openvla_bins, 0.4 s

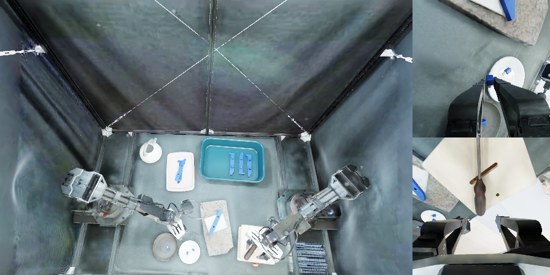R 194 477 979, -26 66 71, 74 61 -29, 46. L -101 437 1101, 45 59 67, 50 45 -74, 8. Camera 1258, 2 -45 -89

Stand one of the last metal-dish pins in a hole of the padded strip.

128 128 128 128 128 128 194 157 115 132 156 179 129 7
